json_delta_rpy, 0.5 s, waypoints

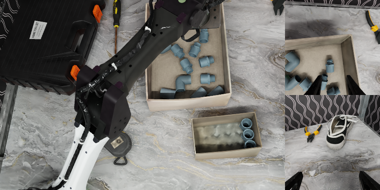R 391 -335 97, 91 -12 -39, -18 -97 -13, 95. L 506 -26 128, 52 -17 -83, -7 -98 16, 46. Camera -1 -5 868, 35 16 -92, 6 -99 -15

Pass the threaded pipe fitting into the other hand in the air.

{"right": {"position": {"x": 0.1, "y": 0.0, "z": 0.2}}, "left": {"position": {"x": 1.7, "y": -0.3, "z": -2.3}, "rotation": {"roll": 0.1, "pitch": -0.5, "yaw": 0.1}, "grip": 0.47}}
